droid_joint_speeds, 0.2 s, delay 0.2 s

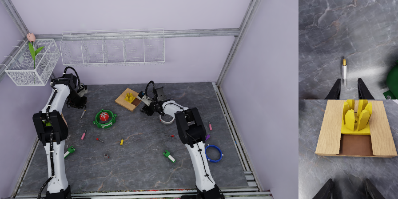R joints 20 138 100 -12 -27 -28, 534 -36 14, 40 62 -68, 84 -54 0, 53. L joints 4 143 135 -74 4 17, 514 336 57, 15 -6 -99, -20 -98 2, 28. Camera -106 -60 888, 63 -1 -78, -2 -100 -1

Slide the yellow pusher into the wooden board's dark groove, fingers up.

[0.00, 0.00, 0.01, -0.02, 0.00, -0.01, 0.43, -0.01, 0.03, 0.06, -0.04, 0.00, 0.01, 0.69]
